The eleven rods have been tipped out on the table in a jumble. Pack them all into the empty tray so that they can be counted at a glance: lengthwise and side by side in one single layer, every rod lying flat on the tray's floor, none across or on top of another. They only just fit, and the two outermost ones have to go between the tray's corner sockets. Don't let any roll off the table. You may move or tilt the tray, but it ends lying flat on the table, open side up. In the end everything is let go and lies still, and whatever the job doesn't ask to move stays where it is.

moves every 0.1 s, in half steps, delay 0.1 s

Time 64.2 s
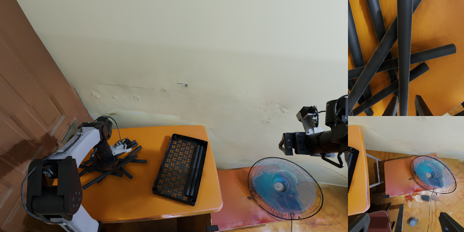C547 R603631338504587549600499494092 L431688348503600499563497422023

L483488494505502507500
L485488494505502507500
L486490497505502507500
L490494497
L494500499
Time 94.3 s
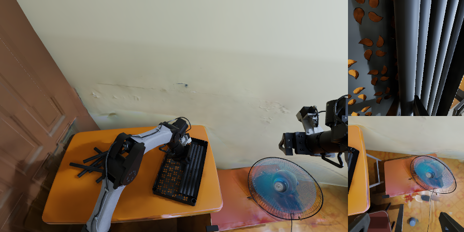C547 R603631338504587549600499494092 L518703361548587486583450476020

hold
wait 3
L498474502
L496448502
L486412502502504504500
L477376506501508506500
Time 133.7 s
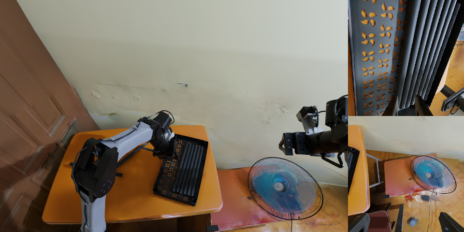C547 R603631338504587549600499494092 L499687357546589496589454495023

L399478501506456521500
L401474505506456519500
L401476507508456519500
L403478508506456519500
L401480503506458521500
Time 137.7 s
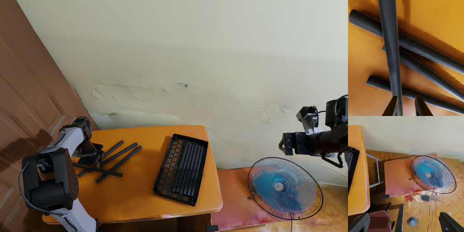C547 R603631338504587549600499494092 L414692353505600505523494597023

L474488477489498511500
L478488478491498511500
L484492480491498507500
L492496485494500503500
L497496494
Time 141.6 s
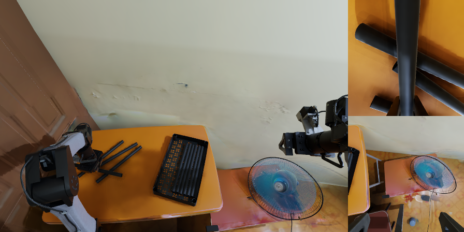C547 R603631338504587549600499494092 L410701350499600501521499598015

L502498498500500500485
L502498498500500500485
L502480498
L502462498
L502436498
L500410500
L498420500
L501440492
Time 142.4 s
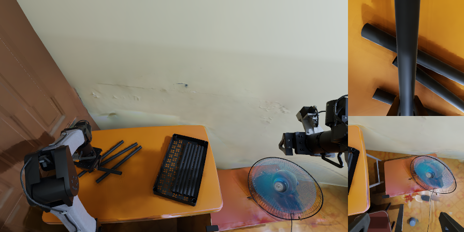C547 R603631338504587549600499494092 L410696351499600500521500598015

L503460486
L501468488
L501468494
L500468496
L498470500
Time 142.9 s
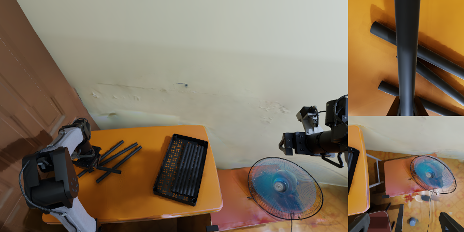C547 R603631338504587549600499494092 L410693350499600499521501598015

L498478502
L498490502
hold
hold
hold
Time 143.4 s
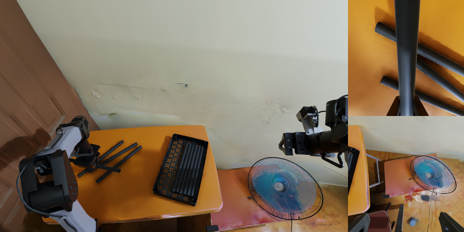C547 R603631338504587549600499494092 L410690350499600501521500598015

hold
L522494504502508498490
L546488505504516498490
L566482507508530497490
L578478504513538495490
L578482500513544491490
L581492495509546489490
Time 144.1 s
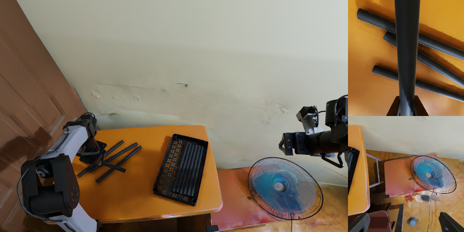C547 R603631338504587549600499494092 L419685352498600506535495594015

L583500495507548487490
L587504497509550487490
L587504499510550485490
L588502503512550483490
L587504509514552483490
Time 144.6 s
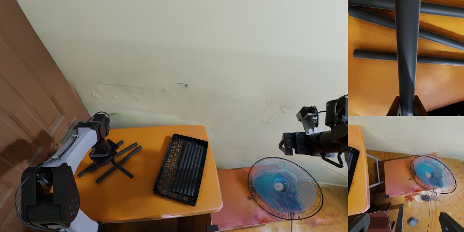C547 R603631338504587549600499494092 L433683351504599510559489580015

L589506510514552481490
L589508514514552481490
L591508516516552480490
L593508518516552478490
L595508518515554477490
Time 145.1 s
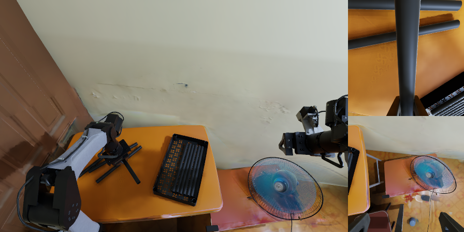C547 R603631338504587549600499494092 L447682351514598512579482558015

L595510518513554475490
L596510520511554475490
L598512525511554475490
L601508531511554475490
L601504531511554473490
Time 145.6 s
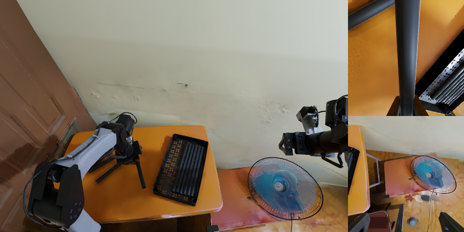C547 R603631338504587549600499494092 L461682351526596508591473532015

L603504531509554471490
L602506527507554471490
L602506523505556470490
L603506519503556472490
L601506513501556472490
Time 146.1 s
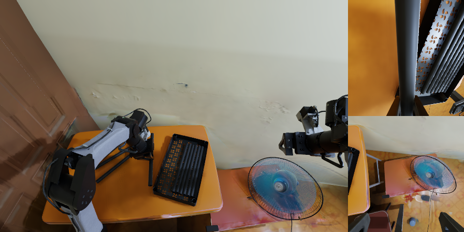C547 R603631338504587549600499494092 L477682356538593502593462503015

L600508505497552474490
L595512496492548477490
L593520494492534481490
L589528492492522485490
L577546490491514487490
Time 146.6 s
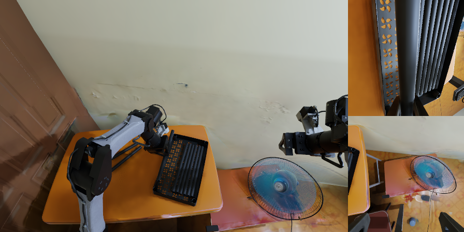C547 R603631338504587549600499494092 L493682360545589493587455478015

L571560498493508489490
L554570506495502489490
L543574511497500488490
L531560509497500488490
L526560505495500489490
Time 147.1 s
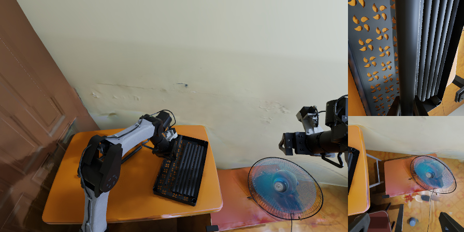C547 R603631338504587549600499494092 L500689358544589489585454475015

L524560503495502489490
L522554498495502489490
L521556496495502489490
L523554496495502489490
L523554496495502489490
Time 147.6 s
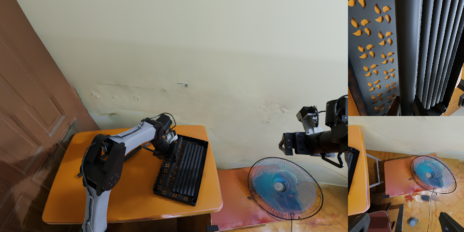C547 R603631338504587549600499494092 L500694359545589490585454475015

L523548496495500489490
L523548494493500491490
L523548494493502491490
L523544494493502491490
L527542491495502491490
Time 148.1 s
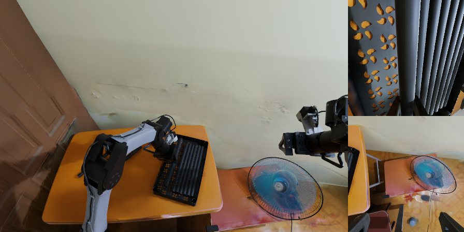C547 R603631338504587549600499494092 L501697359545589490585454475015

L533538490495502489490
L532536487495502489490
L525534489493502491490
L521534490493502491490
L519532492493502491490
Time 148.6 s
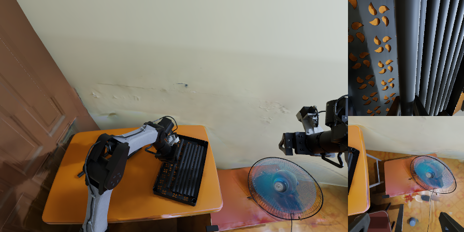C547 R603631338504587549600499494092 L502698359545589490585454475015

L519532492493502491490
L519532492493502491490
L517530492495502493490
L513518493497502494490
L510504499
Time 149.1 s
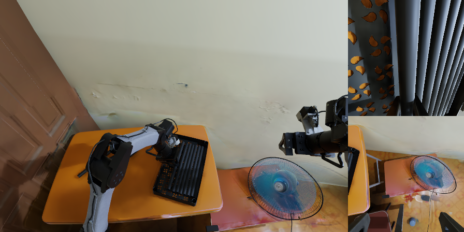C547 R603631338504587549600499494092 L504703358547588487584452476015

L506496503
L502496502
hold
hold
L500498502500500500514
L500498502500498500507
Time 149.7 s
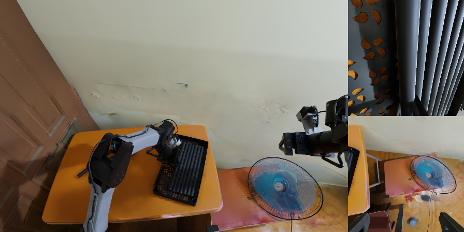C547 R603631338504587549600499494092 L505703358548587487583450475016

L500498500500498500506
hold
hold
hold
hold
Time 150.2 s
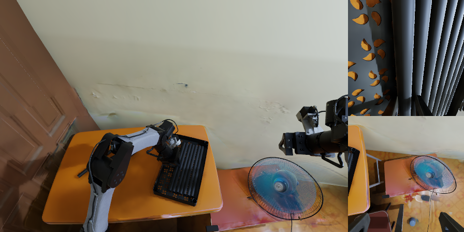C547 R603631338504587549600499494092 L505703358549586487583449476023

L496476500
L494452499
L484416500501504506500
L475380503503508508500
L457378505507512511500
L436398499510516515500
L410436492508516523500
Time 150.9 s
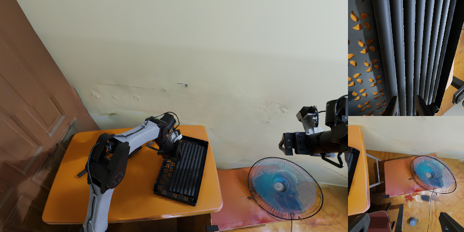C547 R603631338504587549600499494092 L505691359548587487582450473023

L398462495505516525500
L398474497507516525500
L400472499512518523500
L401470499514520524500
L402472495514522524500
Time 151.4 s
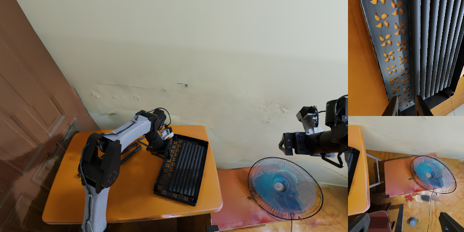C547 R603631338504587549600499494092 L491688360538591485585459466023

L400480493512522523500
L399486489509522525500
L397490487507520525500
L397490487507520525500
L397490489507522525500
